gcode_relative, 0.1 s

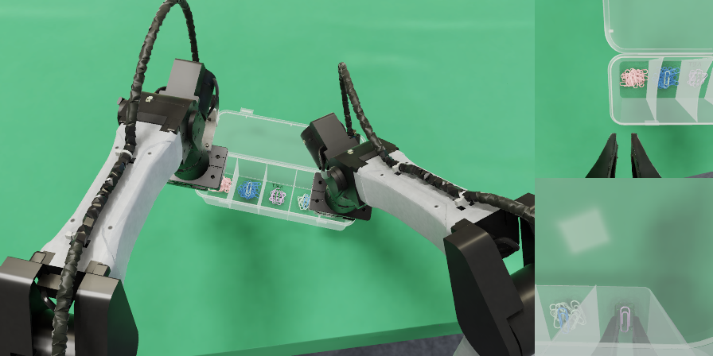R 334 -123 21, 15 -4 -99, -32 -95 -1, 15. L 377 105 113, 14 -5 -99, -33 -95 0, 15. Camera 63 33 797, 40 -5 -91, -12 -99 0

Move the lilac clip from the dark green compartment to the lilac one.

T1 G91 G1 X0.0 Y0.0 Z0.0 A0.0 B0.0 C0.0 S12.2
T2 G91 G1 X0.0 Y0.0 Z0.0 A0.0 B0.0 C0.0 S14.7
